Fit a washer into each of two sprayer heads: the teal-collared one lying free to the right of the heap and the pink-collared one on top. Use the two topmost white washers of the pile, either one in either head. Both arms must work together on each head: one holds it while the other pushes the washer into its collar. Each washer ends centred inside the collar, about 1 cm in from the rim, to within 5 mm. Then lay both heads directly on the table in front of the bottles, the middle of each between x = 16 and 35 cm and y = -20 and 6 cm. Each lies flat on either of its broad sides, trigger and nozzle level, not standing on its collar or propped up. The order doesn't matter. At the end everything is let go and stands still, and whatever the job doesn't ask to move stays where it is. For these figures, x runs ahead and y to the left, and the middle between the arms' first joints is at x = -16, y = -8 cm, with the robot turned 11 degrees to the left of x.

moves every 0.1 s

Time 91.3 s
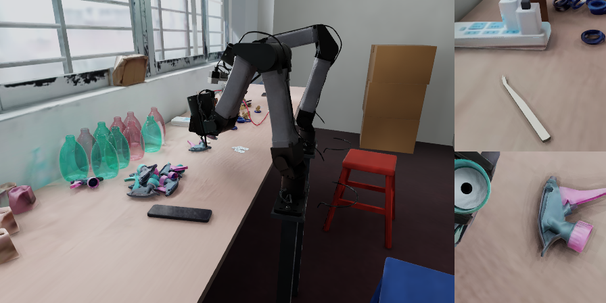C520 R497564555450583476458501591006 L482575539500519598599516497032

R520531505498526479500 L495528494470499494490
R521533505499527478505 L497534491468499492490
R521536505499528477500 L500534490468499492490
R521538505499528477505 L503532490468500492490
R521538506500528477500 L505530490468501493490
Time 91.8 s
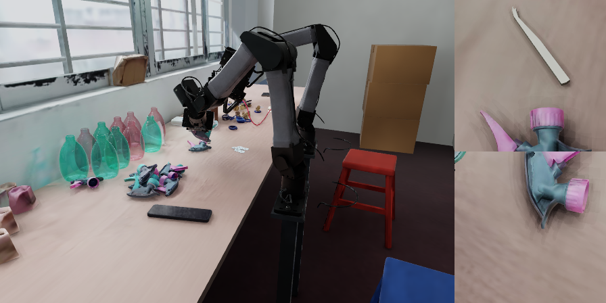C520 R499570555458589485487510599015 L476578539497551586599512497032

R522537506500528477505 L504530490468501492490
R523537505501528477500 L504535488468500491490
R523536505501528478506 L505542487466500490490
R523534505501528478500 L506543485466500489490
R523533506502528478505 L506540486466500489490
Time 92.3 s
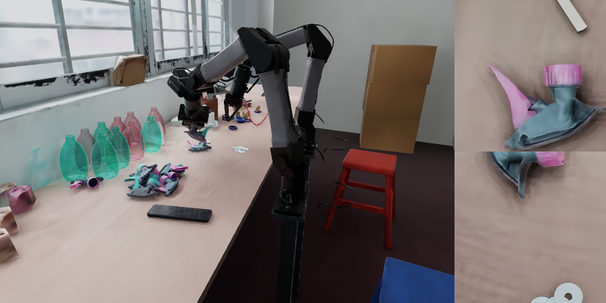C520 R502578556470595492518513597023 L471581539496575566600508496032

R524533506502527478500 L506536485467500490490
R523530505502527479510 L507535485467500490490
R522527505502527480509 L509535483466500490490
R523527505503527479505 L509534482466500489490
R523526505503526479500 L510534481466500489490
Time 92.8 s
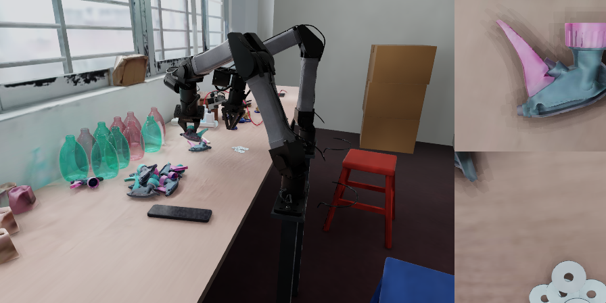C520 R504586556484599495547512587033 L467585539498592539600504497032

R523524505503524480500 L511535480471500490490
R523521506504522481500 L512536479475500490490
R521516506504516484500 L512541479481499490490
R520512506505510487500 L509542483486499491490
R519510506505506488500 L510539486490500492490
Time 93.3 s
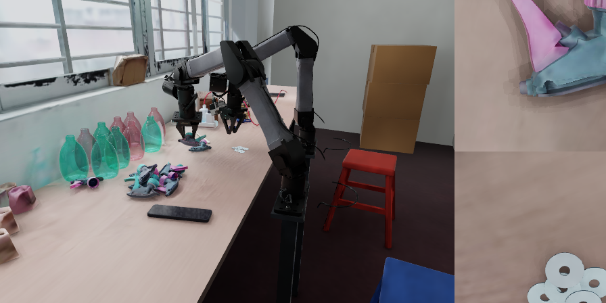C520 R505589556492600495563509577033 L466591537500597523600500497032

R519509506505504489500 L510537488492500493490
R519509506505504489500 L510536489493500493490
R519509506505503489500 L510535489493500493490
R518508505504502490500 L508534491494500494490
R514506503503501492500 L508535492494500494490
